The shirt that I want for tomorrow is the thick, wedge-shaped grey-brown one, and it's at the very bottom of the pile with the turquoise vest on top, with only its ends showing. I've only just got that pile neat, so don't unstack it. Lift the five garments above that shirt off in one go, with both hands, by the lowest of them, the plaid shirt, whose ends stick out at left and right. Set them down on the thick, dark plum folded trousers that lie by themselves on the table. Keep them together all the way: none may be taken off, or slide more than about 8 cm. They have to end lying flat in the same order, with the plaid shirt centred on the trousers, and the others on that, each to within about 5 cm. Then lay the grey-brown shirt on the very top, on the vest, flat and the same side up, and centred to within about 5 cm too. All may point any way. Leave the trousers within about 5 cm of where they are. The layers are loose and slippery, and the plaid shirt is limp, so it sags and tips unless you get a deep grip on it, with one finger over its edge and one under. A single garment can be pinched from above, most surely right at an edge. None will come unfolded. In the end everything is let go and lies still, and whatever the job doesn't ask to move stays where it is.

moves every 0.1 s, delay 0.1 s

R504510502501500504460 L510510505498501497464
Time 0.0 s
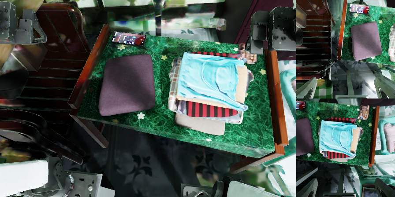C560 R562570317502589546600502492095 L429570334502589545599504486095

R508520504501500508460 L521520509496503494464
R510528507502499511476 L530529514493504491481
R505515509505497508500 L524523513495502492500
R503513513507495508500 L525521514496501491500
R504514514508495510500 L527522514497501490500
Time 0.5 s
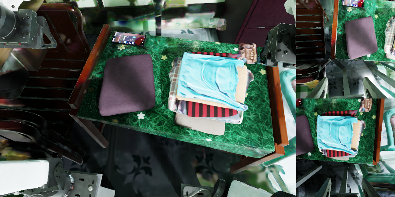C560 R566579317495590542599511488052 L436578337509592538598498482059

R507522514507496512500 L534526516495503488500
R504516512506496509500 L526521514496502490500
R503516514507495510500 L527521514496502490500
R504517515507496511500 L529522514496502489500
R507524514507496513500 L535527515494503488500
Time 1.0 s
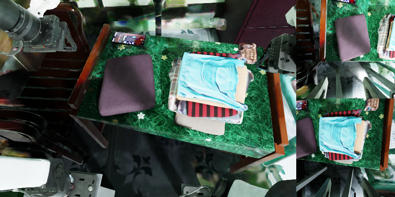C560 R570588319485588545597522489052 L445587341519593532597487480059

R504518512506496510500 L528521512495502490500
R503517512506496510500 L528521512495502490500
R504516513507496510500 L530521513496502489500
R507522514507496512500 L536527514494503488500
R504518511506497510500 L528523511495503490500
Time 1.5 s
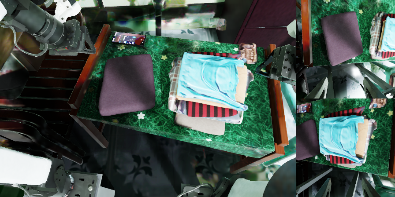C560 R573598321474584547593535490052 L455597346529592525594476478059

R504517511506496511500 L529523511495503490500
R504516512507496511500 L530522512495503489500
R507523512507497513500 L536527513493504487500
R503518509506497511500 L529522509494503490500
R503517509506497511500 L529522508494502489500
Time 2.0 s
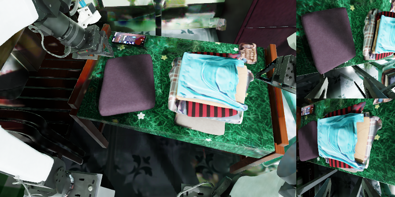C560 R578608324463579548588546491052 L465608351539591516590465476059

R504516511507497512500 L531521509494503489500
R507522511507497514500 L537527512493504487500
R504517509506498511500 L529523508493503490500
R503515509507498511500 L530520510494503489500
R504515510508498511500 L532516512495503488500
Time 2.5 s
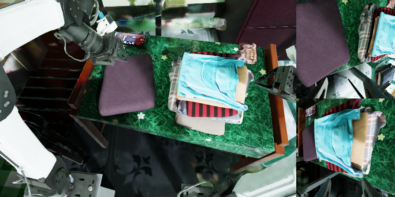C560 R581618326454574549582557492052 L474619354548587507586454476059

R506522510507498514500 L537521514494504487500
R505516508506498512500 L530515511495503489500
R506513510507498511500 L530515511495503489500
R508509513508498511500 L532514513495503488500
R510515513508499513500 L538519516495504487500
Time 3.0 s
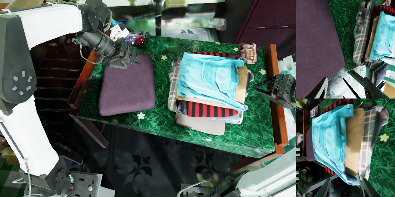C560 R584628328445566551575566494052 L484628358557582499580445477059

R505512509506499512500 L531516510495503489500
R503512507506499513500 L531516508494503489500
R505511509506499513500 L532515511494503488500
R508515510506500515500 L535517514494504487500
R504512506505500513500 L530516508494504489500
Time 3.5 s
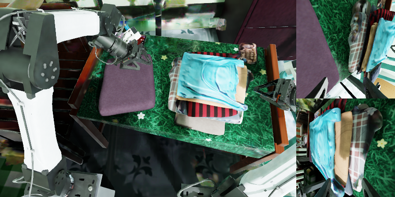C560 R589638331437558552567574498052 L494637364565576493573435478059

R501508504504500513500 L526514504493503490500
R500503505505500512500 L523509504494503490500
R502503506505501511500 L522507506495502491500
R500503503503501511500 L520508503495502492500
R499501502502501511500 L518507500494502493500
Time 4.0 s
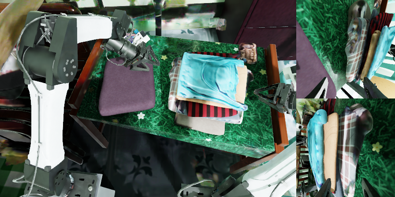C560 R591645333432551553561580500052 L502644367570570487567429479059

R499499503502501510500 L516505500495502493500
R499498503503501510500 L515504500495502494500
R498499501502502510500 L513504499495502494500
R498499501502502510500 L513504498495502495500
R498499501502502510500 L513505497495502495500
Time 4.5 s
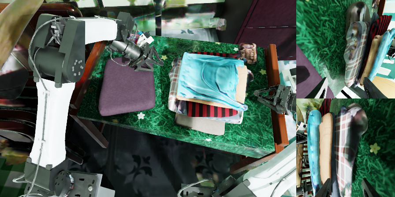C560 R592648333430548553557582502052 L505647369573566485563425480059

R498497502502502508500 L511504496495502496500
R498495501501502508500 L509502495495502496500
R497493501501502507500 L507501495496501497500
R497493501501502507500 L506500494496501497500
R497494500501502507500 L505500494496501497500
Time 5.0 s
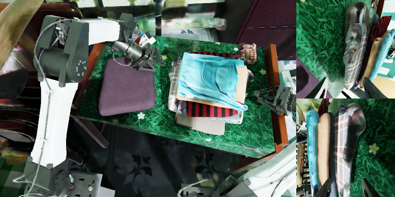C560 R593649334429546553555583502052 L507648370574565484562424480059

R497494500501502507500 L505500494496501497500
R497495500501502506500 L505501494496501498500
R498497500501501504500 L503501495497501499500
R498498500 L502501497
hold
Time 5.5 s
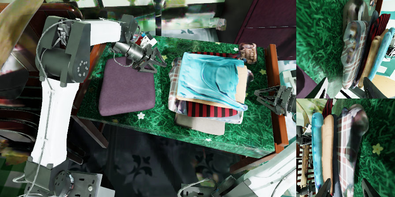C560 R592648334427541555551586502052 L508649368575563481560422482059

hold
hold
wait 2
R494507502499500501500 L507506499500500499500
R487514503499500503500 L515513497499500497500
R481520504499500504500 L523518496499500496500
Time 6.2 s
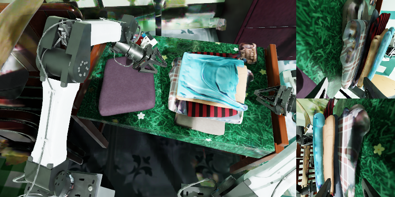C560 R592648334427541555550587503052 L509649368576562480560422482059

R478523504499500505500 L526520495499500495500
R482517505499500503500 L519515496500499496500
R485512506500500502500 L515510497500499496500
R486508505 L513508499501499497500
R489506504500501502500 L510506501
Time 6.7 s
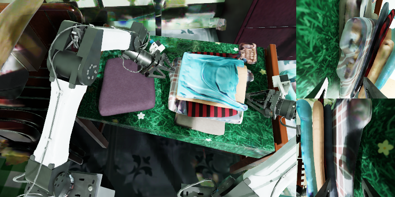C560 R586654334425538555546589502052 L517654366578559479556419484059

R487505504 L510507498
R489503505 L509507497500499498500
R488503504500500501500 L509508498
R489501505 L509508497
R490500505501500501500 L508508497500500498500
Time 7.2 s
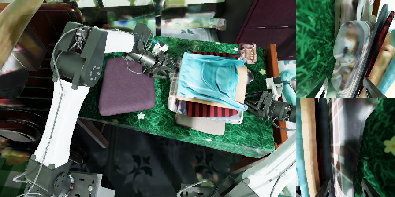C560 R582656334424536555543590501052 L521655366580557480555418484059

R489500504 L508509496
R490500504 L507509496
R493499504 L504508497
R494497504 L502508497
R495496504 L500508498
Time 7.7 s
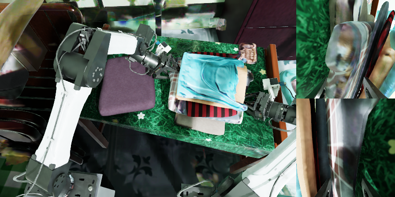C560 R580658335424535555543590501052 L524655366581555479553417484059

R495495503 L499507498
R495495503 L499507498
R495495503 L499507498
R496495503 L499506498
R499494503 L499505499
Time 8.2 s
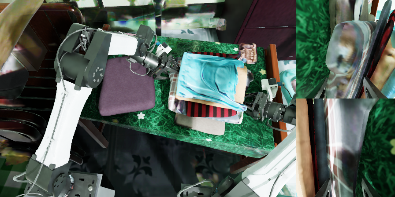C560 R578658335424535555542591500052 L524656365581555479553417483059

R501493503 L498504499
R501493502 L499503499
R501494502 L499503499
R500496501 L499502500
L499502500
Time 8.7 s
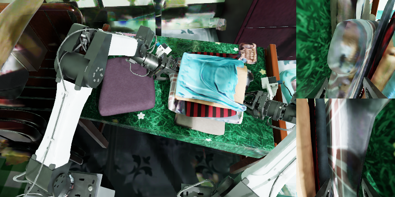C560 R578657336424535555543590501051 L524657365581555479553417483059

L499502500
hold
hold
hold
hold
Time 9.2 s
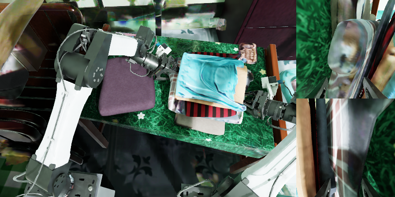C560 R578657336424536555543590502051 L524657365581555480553417483059

hold
hold
hold
hold
R500500499500500500460 L500499500500500500460
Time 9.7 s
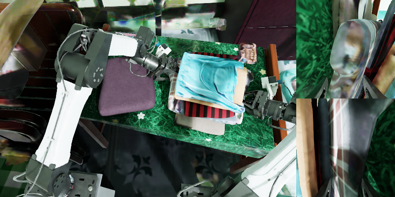C560 R578657336424535555543590501051 L524657365581556480553417483059

R500500500500500500460 L500499500500500500460
R501501499500500500467 L499500500500500500460
R501504500501499498471 L498502501500499502467
R500505500501499497472 L498502500500499502468
R500505500501499497473 L499502500500499501469
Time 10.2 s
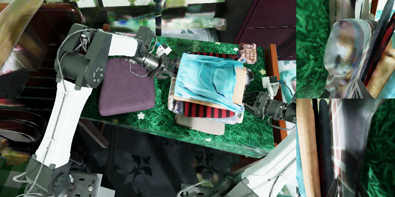C560 R578656336424533556541591500028 L524657365581554479552416483033

R500505500501499498473 L499501500500499501469
R500491500498500498490 L499489500499499498490
R500478500496501498490 L499476500499499496490
R500465500493502499490 L499464500498500493490
R501459500491503500490 L500453501498500491490
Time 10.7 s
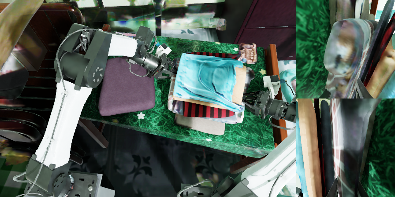C560 R578653336425535556542591500026 L524656365581554479552416484032

R501457500490504502475 L502442502499500488490
R501455499489506505476 L504431501499501486490
R502466498490506506477 L505434503501501485490
R503475499493507507478 L506440506503502485490
R503483500496506508478 L506447507505503485490
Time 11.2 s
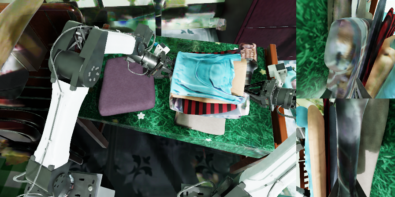C560 R578641336427544552547588493022 L523652363582553478553416491030

R503486500497506507490 L507450506506503486473
R503486501498505507490 L507451506506504486474
R503486501499505507490 L508451506506504486475
R502487501500504506490 L508453505506504486476
R502488502501503504490 L509457504505504487477
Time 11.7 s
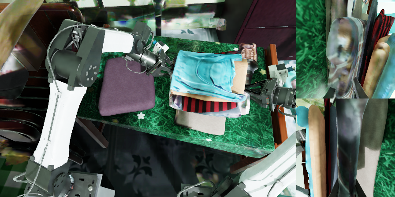C560 R577640335427543552544589488022 L522649364582552479552415492024

R502490502501502503490 L509465502504504488478
R502495502 L509474500503504489480
R501501501 L508480499502504490480
R501504500 L507484498501504491480
R501505500 L506486497500504493490
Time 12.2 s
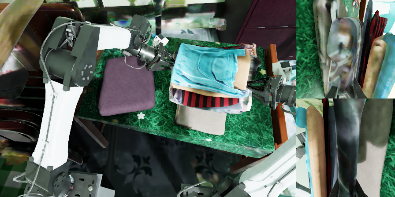C560 R578635336426540555540591488022 L522643366585550481548413488021

R501506499 L506487497500503493490
R501507499 L506488496499503494490
R500508499499499497490 L505491495499503495490
R500508498498499497490 L504492494498503495490
R501508498499499497490 L504492494498503496490
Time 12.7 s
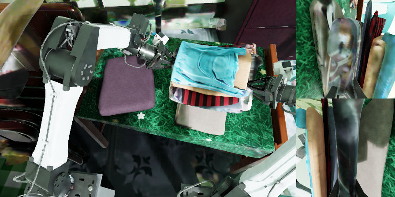C560 R578635336426538556539592489022 L523642367586548482546412487021

R501508498499499497490 L504492494498503496490
R501508498499499497490 L504492494498503496490
R500507498499499497490 L504493494498503496490
R501507498499499497490 L504493494498503496490
R501507498499499497490 L504493494498503496490
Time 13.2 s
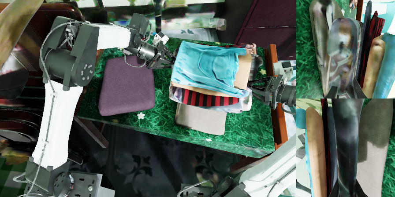C560 R578635336426538556538592488022 L523642367586548482546412487021

R502506499499499497490 L504493495498503496490
R501505499 L504493495498503496490
R501504499 L504494495499503495490
R501504498 L503495494499503495490
R501504498 L503495494498503495490
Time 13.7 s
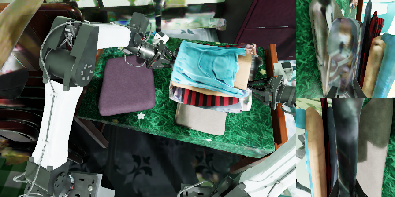C560 R578635336427538556538592488022 L523641367585549481547413487021

R501504498 L503495494498502495490
R501504499 L503495494498502495490
R500504499 L503495494498502495490
R500503498 L503495494498502495490
R500503498 L502495494498502495490
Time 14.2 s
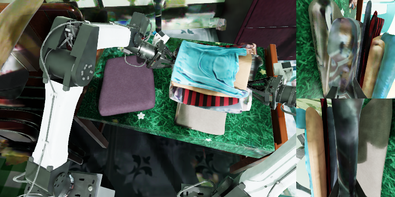C560 R578635337427538556539591489022 L523641367585549482547413486021

R500502498 L502494494497502495490
R500501499 L502493495497502495490
R495491500501501506490 L497500502499499501483
R493487502502502510490 L493503506500497502486
R492486502502502510490 L493505506500497503489
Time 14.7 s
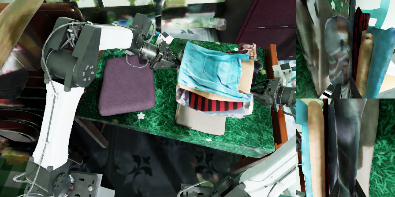C560 R581640335430548553549586487022 L526638364588541476539409486011

R492487503502502510490 L493507506500497504491
R493487503502502509490 L495507505500497504492
R493487503503502509490 L495507505500498504492
R494488504503502508490 L496507504501498504492
R495489505503502507490 L496507504501498504492
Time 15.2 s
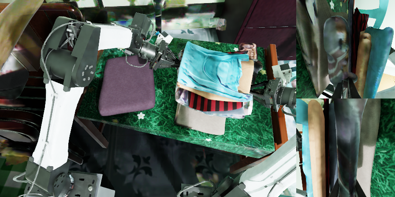C560 R580639335429547552547587486022 L526637364588540476538409487010

R497490506504502506490 L497507504501498504492
R498491506504502505490 L498508503501498504492
R498492506504502505490 L499508502501498504492
R499492505503502504490 L499508502501499504492
R500493505503502503490 L499508502501499504492
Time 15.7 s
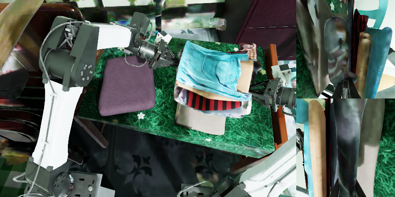C560 R579639335427544552544589486021 L525637364588541477539409487009

R500493505503502502490 L499508501500499503492
R501494504502502501490 L499509500500499503492
R501495504 L499509500499499503492
R501496503 L498508500
R501496503 L499508499
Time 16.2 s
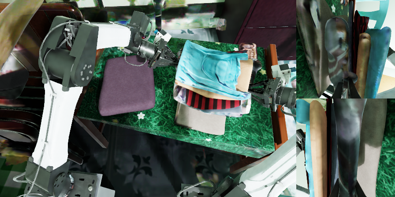C560 R578638335427543553542590487021 L525637365588542478540409486009

R501496503 L499507499
R501496503 L499506498
R502496502 L499505498
R502495502 L500505497
R502495502 L500504497
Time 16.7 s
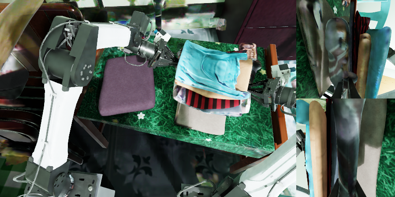C560 R578638335427543553542590486022 L524638366588543479541410486009

R502495502 L500504497
R488495506503499500490 L485504498499499500492
R474495510503497500490 L470504499499497500492
R466495513502495500490 L462504497498496500492
R460493517502494501490 L456500497498495500492
R459494517502494501490 L457497497499495500492
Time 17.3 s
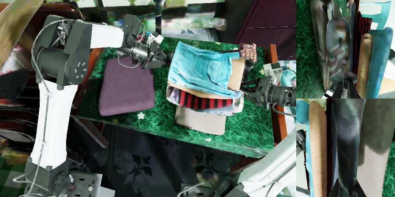C560 R571638337425543551543590487022 L516640366588544482542410489009

R463496514502496501490 L462495497501496499492
R462496515502496500490 L462495496501497499492
R461497516503495500490 L461494497501497499492
R463496517503495500490 L463493497501497498492
R461496517503495500490 L462493496501497498492
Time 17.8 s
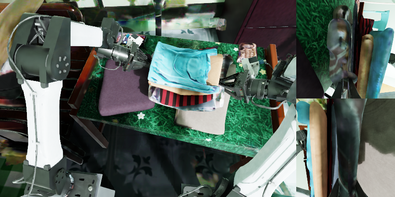C560 R556638342422543545543590489022 L498640367589545489545411493009

R460496517503495500490 L461492496502497497492
R463496517504495500490 L464491496502497497492
R462495519504495500490 L463490497502497497492
R461494520505495499490 L462490498503497497492
R464493519506495499490 L466489498503498496492
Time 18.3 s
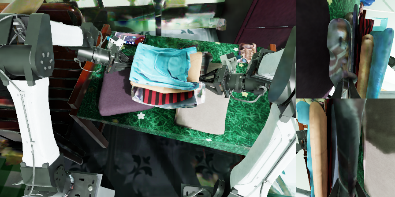C560 R540639346418543539542590490022 L481641367589546495546411498009

R462493521506495499490 L465488498503497496492
R461493522507495498490 L463488500504497496492
R464493522507495498490 L466488501505497496492
R462494523508495497490 L465489501504497497492
R460496523507494497490 L463491500503497497492
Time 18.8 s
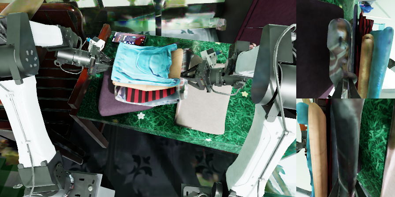C560 R526638350415541533541591492022 L464640367589546502546411500009

R462498524507495496490 L465493501503497497492
R462502526508495496490 L465497503504497496492
R465507526508496496490 L467503504504497496492
R469511525507496496490 L471506504503498496492
R478518523508498497490 L480512503503499496492
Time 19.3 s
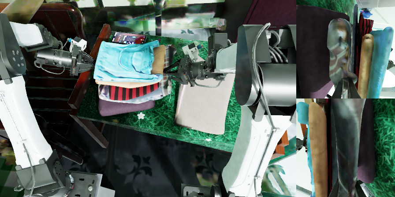C560 R511636354412540526540592494022 L449638367588546507546411504009

R487521521509499498490 L488514503504500496492
R494522520510500498490 L493515503505500497492
R496520518509500497490 L496513503503500497492
R497520517509500496490 L498515501502500498492
R499521517509500496490 L499516501
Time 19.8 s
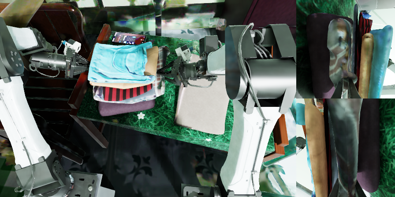C560 R507640355410537524536593494022 L444641368589545509545411501009

R499523516509501496490 L499517500
R500524516508501495490 L500519500
R501525515508502495490 L500520499
R501526514507502495490 L501520498498500498492
R501525514507502494490 L502517498497500498492
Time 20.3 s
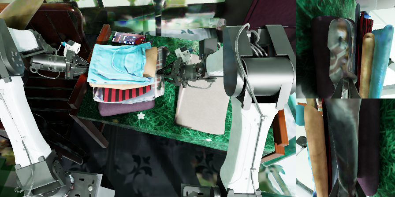C560 R506642356409533523533594496022 L442644369589545511545411499009

R501523513507502493490 L503514498497500498492
R501522513507502492490 L504512498498500498492
R501522513507503492490 L504512498498500498492
R501522513507503492490 L504512498498500498492
R501522513507503492490 L504511498498500498492
R501521513506503491490 L504510498498500498492
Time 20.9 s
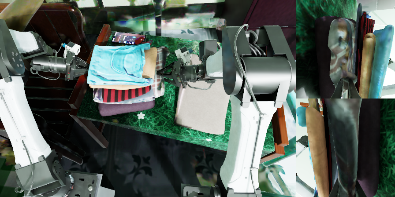C560 R506642356408531523531595497022 L442646369589544511545411499009

R501520512506503491490 L505507498
R501520512506503491490 L506504498
R502519512505503491490 L506504498
R502519512505504490490 L506503497
R502519511504504490490 L506503497498501498492
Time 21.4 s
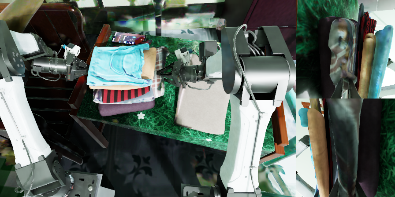C560 R506643357407530523530595498022 L441647369589544512545411500009

R502519511504504490490 L506503497498501498492
R502519511505504490490 L506503497
R502519511505504490490 L507503497
R502518511504504490490 L507502497
R502518511504504490490 L507502497498501498492
R502518511504504490490 L507502497498501498492
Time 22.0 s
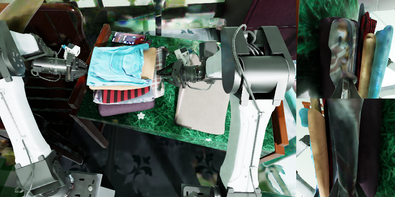C560 R506643357407529523530595499023 L441647369589544512545411500009

R505520511504504490540 L503505496498501500540
R506523511504504490540 L500507496498501501540
R509524511504504489531 L498507495497501501528
R512520512505505489500 L498504494496500500500
R514517514506505489500 L496503495496500500500
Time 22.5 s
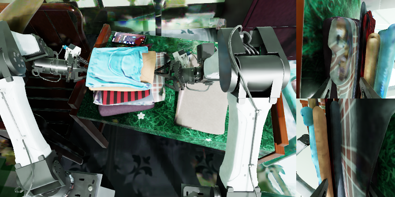C560 R505646356407529521530595498061 L441650369588547511548412498048

R515517514506506490500 L494502496496499500500
R517519514506506490500 L492502496496499500500
R518519514506506490500 L491503495495499500500
R517517515506506490500 L493501495495499500500
R516515514506505490500 L494499494495498499500
